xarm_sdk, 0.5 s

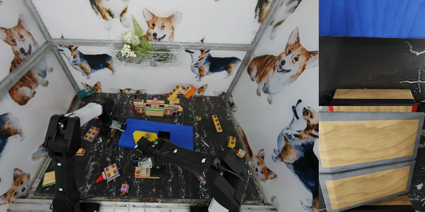R 180 -55 58, 0 0 -100, 100 0 0, 64. L 411 247 15, 0 -1 -100, -100 8 0, 85. Camera -49 -51 803, 65 0 -76, 2 -100 2
right.set_servo_cartesian([179.9, -54.7, 58.0, 180.0, 0.2, 90.0])
right.set_gripper_position(587)
left.set_servo_cartesian([410.9, 246.5, 15.0, -179.9, -0.3, -94.7])
left.set_gripper_position(779)

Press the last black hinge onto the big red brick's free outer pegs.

right.set_gripper_position(210)
left.set_servo_cartesian([411.4, 246.7, 14.7, -179.8, -0.4, -94.7])
left.set_gripper_position(415)
